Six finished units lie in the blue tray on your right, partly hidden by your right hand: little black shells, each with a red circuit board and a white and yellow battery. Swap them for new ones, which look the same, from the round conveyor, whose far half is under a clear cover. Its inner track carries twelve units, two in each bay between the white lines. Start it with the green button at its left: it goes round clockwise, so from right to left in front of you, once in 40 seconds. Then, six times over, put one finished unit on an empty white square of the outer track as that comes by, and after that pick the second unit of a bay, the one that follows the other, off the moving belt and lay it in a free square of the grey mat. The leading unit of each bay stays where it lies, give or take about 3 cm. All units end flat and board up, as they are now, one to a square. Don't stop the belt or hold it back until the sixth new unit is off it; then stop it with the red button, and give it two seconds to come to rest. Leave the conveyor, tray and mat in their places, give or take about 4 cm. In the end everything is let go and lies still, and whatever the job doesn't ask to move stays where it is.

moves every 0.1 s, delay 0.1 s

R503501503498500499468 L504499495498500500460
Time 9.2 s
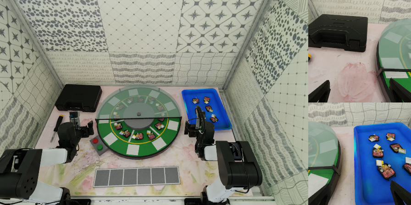C550 R562696382495543590600503504092 L407695380497542591600497505091

R507501505496499498468 L508499491496500501460
R509502508491498496484 L511498486492501502460
R511499512488497495500 L512497483489501503460
R510500511483495493500 L511499481483501504460
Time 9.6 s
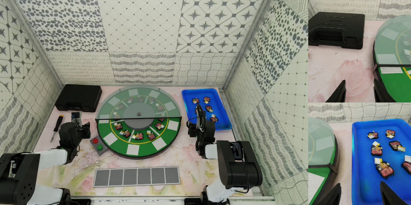C550 R564698383496548588600502503060 L411695377499546589600498503033

R509503508478494492500 L511500482478501505477
R509506504475493491500 L511501481474502506500
R509509501472492491500 L510505477471502506500
R509515497470491492500 L510510472469503506500
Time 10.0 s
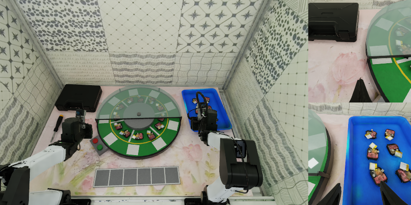C550 R567695389497562579600495508060 L416693374500561579600502498000

R510521494468491492500 L509511469469503506500
R509522491467490493500 L510510469469504506500
R509520491467490493500 L509511469468504506500
R510516492468490494500 L510511468468504505500
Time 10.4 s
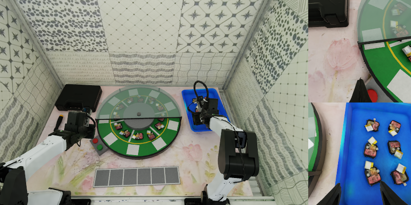C550 R570696392498578563598490516060 L420693369501577563600505492000

R511515490468490494500 L510510468468505504500
R512515488468490494500 L511509467469505503500
R512514486467490495500 L512508467469506502500
R512514485467489496500 L513506466470506502500
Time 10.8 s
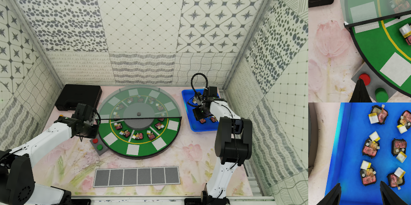C550 R573698397498591541595490528060 L424695363500592539599507485000

R512513484467489496500 L513505466470506501500
R509511480474492498500 L508503472478505501500
R508510478478494498500 L507502473482504501500
R507508478480495499500 L506501475485503501500
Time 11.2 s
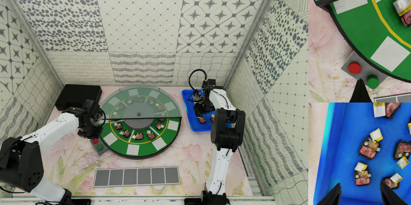C550 R576701401500598518592493539060 L428697358500599515597503478000

R508506486483495499500 L508500479487503500500
R507506488487497500500 L506499485490502500500
R506507485488498500500 L505499486492501500500
R505506486490498500500 L505498487494501501500
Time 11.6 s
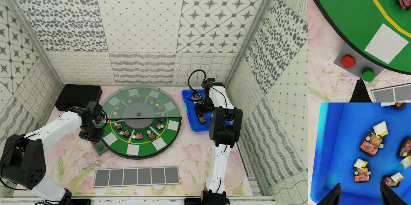C550 R577703399500600506590497544060 L430698353501600505597501475000

R506506491492499500500 L506499487495501501500
R506507493493499500500 L506499487495500501500
R506507493493499500500 L505500487495499500500
R505506493493499501500 L502500488495499500500
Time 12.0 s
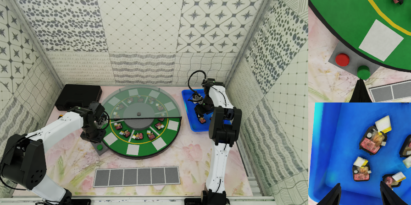C550 R578704399501600502589498545060 L432698351501600503596500472000

R504504492494499501500 L500500489495499501500
R503503491494500501500 L499500489495499501500
R503503491495500501500 L499500490495499501500
R502503492495500501500 L499500490495499501500
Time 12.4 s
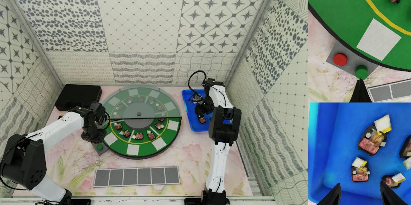C550 R578704399501600500589499545060 L433698351501600503596500472000

R502503493496500501500 L499500490496499501500
R501502495497500500500 L499500492496499501500
R500501497 L500500495
L499500497
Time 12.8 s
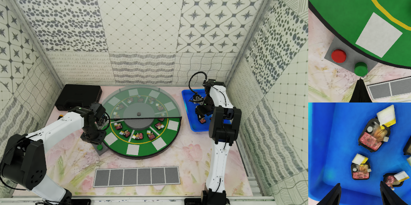C550 R579705397500600497589501545060 L433698349500600500596499473000

hold
hold
L501499502
L501499502
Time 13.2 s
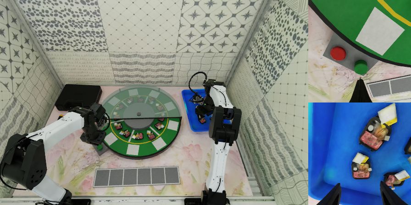C550 R579705397500600496589502545060 L432698348500600498596499473000

L501499502
L501499502
L501499502
L501499502
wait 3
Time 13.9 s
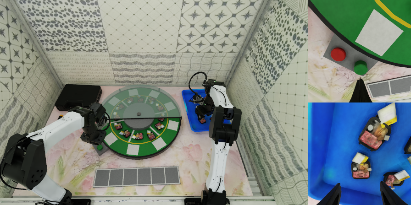C550 R579705397500600496589501545060 L433698348500600498596499473000

hold
R500506502 L501504500
R500513503500499500500 L502509500
R500518504500498500500 L503513500
R499521504 L502517499
R499520502 L501519498
R499519499 L499519497
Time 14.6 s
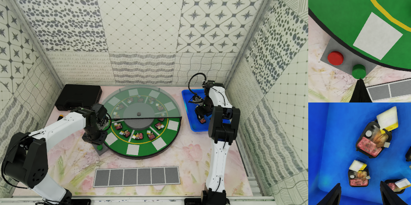C550 R579709399501600497589501546060 L434700349500600499596499473000

R500517497 L500517498
R500516497 L500516497
R500516498 L500515497
R499516498 L500515496
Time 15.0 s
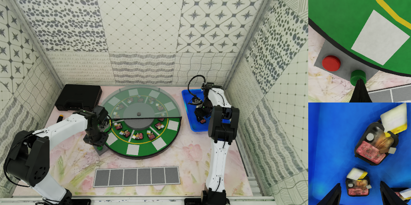C550 R580713399501600497589501546060 L434704349500600499596499473000

R499516497 L500515496
R499517496 L500518494
R499512495 L499519494
R499508495 L498518496
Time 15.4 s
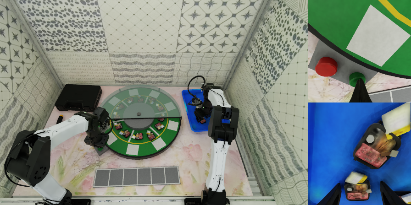C550 R580714399501600498589501546060 L435706348501600498596499473000

R499508495498499501460 L497517497
R499508495498499501460 L497518497
R498507495498499501480 L496511498
R498507495498499501485 L496503499
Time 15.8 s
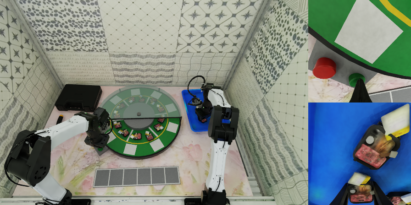C550 R580714399501600498589500546037 L435706348501600498596498473000

R498497495498499501485 L495492499
R499487495498499501485 L495482500
R499474495 L496474501
R498461496 L496469500
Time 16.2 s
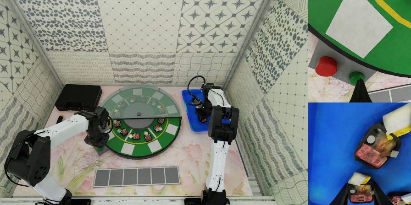C550 R580714399501600498588500547037 L435705348501600498596498473000

R498461498 L495477496
R498468496 L495485494
R498477492 L495492494
R498481492 L495494496
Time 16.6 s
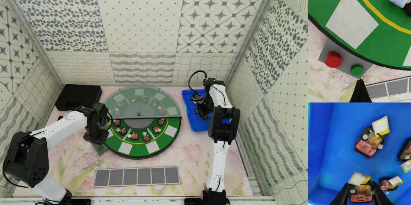C550 R580705400501600498588500547037 L435699349501600498596498473000

R498483494 L496494498
R498483495 L496494499
R498482497 L497495499
R498484497 L497497500
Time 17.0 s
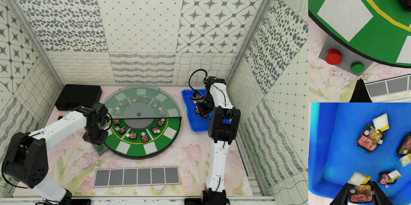C550 R579701399501600497588501548037 L435698348501600497596498473000

R499487497 L497499500
R499491497 L497501500
R498492497 L498501500
R499493498
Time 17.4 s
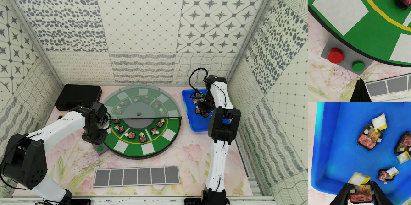C550 R579700399501600496588501548036 L434697348501600498596498473000

R499494498
R499494498
R499494499
R499495500
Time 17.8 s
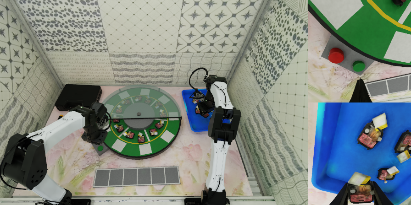C550 R579699398501600496588502548036 L434697348501600498596499473000

R499496500
R499498500
hold
hold
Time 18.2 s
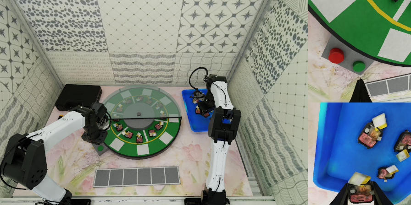C550 R579698398500600496588502548036 L434697348501600498596499473000

hold
hold
hold
hold
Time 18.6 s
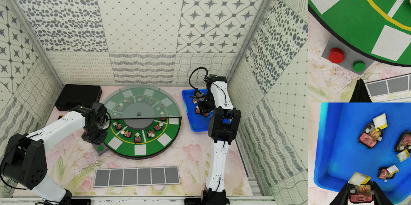C550 R579698398500600496588502548036 L434697348501600498596499473000

R494498498 L506500502500498500540
R488497495501502500490 L512499504500497500540
R477496489501504500490 L523497509500493500540
R468491487502506499490 L532495515500489500518
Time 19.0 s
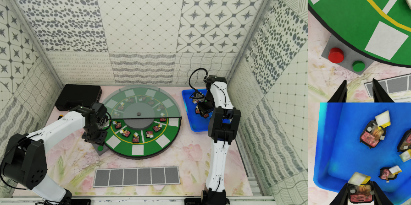C550 R578700397500600493588504547036 L435697348501600498597499474043

R460483488505508499490 L539495518500484500510
R458480490507510499490 L540497517500480500500
R460482488506514499490 L539499516499475500500
R462485488505517499490 L539500515499471501500
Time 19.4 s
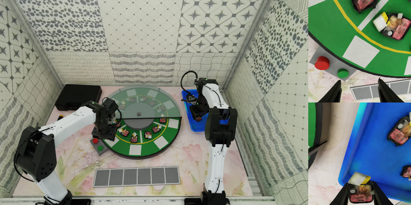C550 R565698391500600492590504543036 L447695354501600500599499485057

R462488487505519499490 L537501514498469501500
R461490485504521499490 L535502513498468501500
R461492485504521499490 L529504510498467501500
R461494486505520499490 L525505508498467501500
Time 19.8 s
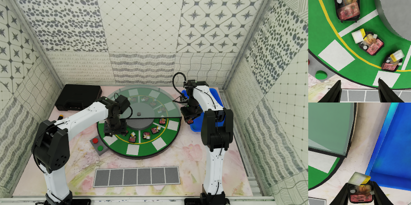C550 R553697385500600492595502531036 L458695360502600500599498511057

R462498486505519499490 L521505505498467501500
R462501486505517499490 L519505505498468501500
R463503487505515500490 L517505504498468501500
R465504488505513500490 L515505504498469501500
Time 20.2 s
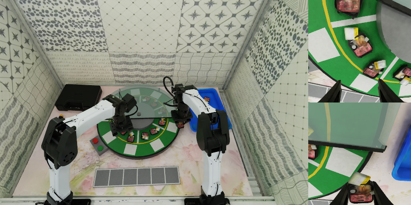C550 R540699378500600492598501518036 L464696362502600500592498540057

R474508492505511500490 L513505502498471501500
R481512497506509500490 L512505501498474501500
R490512500506508500490 L512505501498478501500
R494511502506507500490 L512506501498481501500
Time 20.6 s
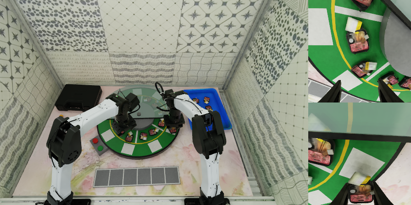C550 R531704374501600492599500510036 L467696364502600501578498562057

R495506501506507500490 L512506501498486502500
R495504499505507500490 L512506500498490502500
R494502496505507500490 L509506499498494502500
R494502496505508500490 L506505498498496502500
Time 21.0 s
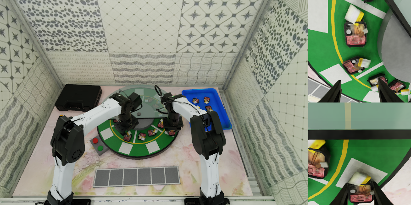C550 R530707372500600493600500505036 L470696365502600501570498571057

R494502495504508500515 L504505498498497502500
R494503495504508499515 L504505499498498502500
R494495497504508499512 L503505499
R495488498503509499500 L503505498
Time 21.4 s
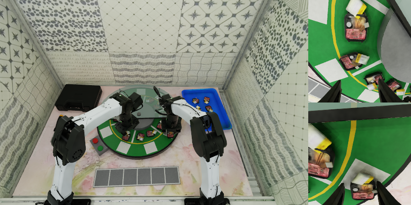C550 R527707370498600494600502499050 L471696365502600501568498573057

R497479499503508499500 L502505498
R499469499503508499500 L502502498
R509469504504506499500
R518472506504504499500
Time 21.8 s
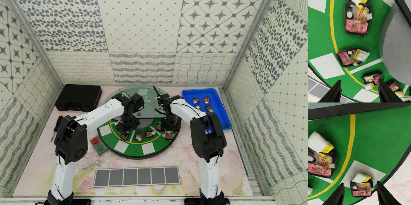C550 R526705369499600493600501494050 L471698365501600499568500573057

R530480509504501499500
R539486513503498499500
R543488516504495499516
R542488517505492499516
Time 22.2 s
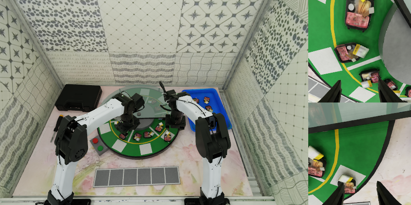C550 R532700371498600495600502491050 L472697365500600499568500574057

R539489518505489500509
R539490518506487500500
R539491519506485500500
R539495518506483500500
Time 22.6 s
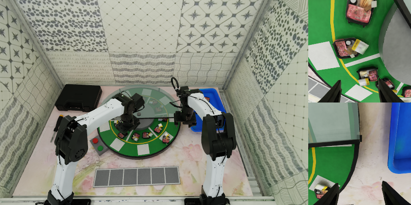C550 R547699377498600497600502498066 L471697365500600499568500574057

R538496520506482500500
R537499521506481500500
R537502522506481500500
R537506521505481499500
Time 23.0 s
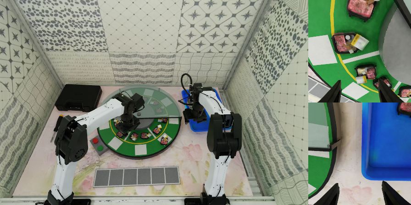C550 R560697382497600501599503513066 L471697365500600499568500574057

R537508520504482499500
R537508521504483499500
R537507521504485500500
R538507520504486500500
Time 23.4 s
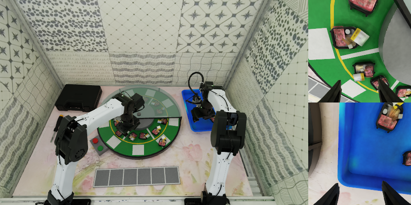C550 R570698387496600503596503526066 L471697365500600499568500574057

R538507519503488500500
R537508517503489500500
R524507511501492500500
R521507507500493500500
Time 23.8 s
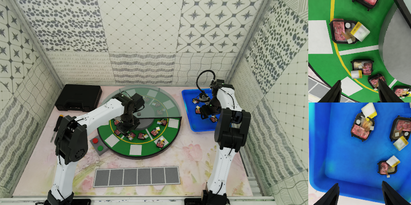C550 R583699394496600508593501536066 L471697365500600499568500574057

R519506507499494500500
R521506509500496501500
R517507504
R514509501
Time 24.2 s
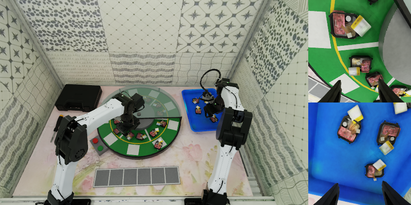C550 R590700398495599509591501541066 L471697365500600499568500574057

R511509502
R511509504
R511509503499499500500
R511509501
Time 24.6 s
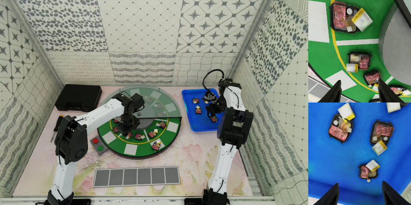C550 R593701399495599509591501542066 L471697365500600499568500574057

R510508502
R511508503
R510508502
R507507500
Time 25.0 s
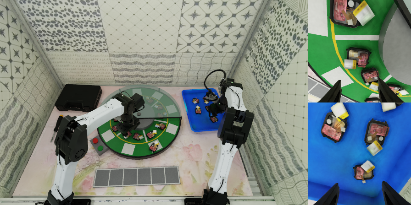C550 R596702400495599509590501543066 L471697365500600499568500574057

R504506499
R503506499
R503506500
R503506500
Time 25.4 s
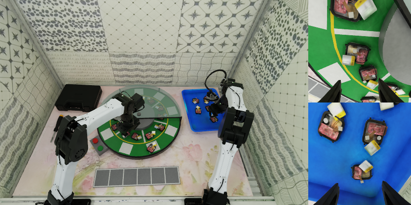C550 R597702400495600508590501543066 L471697365500600499568501574057

R503505499
R502503499
hold
hold
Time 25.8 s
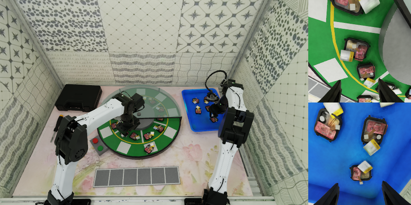C550 R597703400495600508590501543066 L471697365500600499568500574057

hold
hold
hold
hold
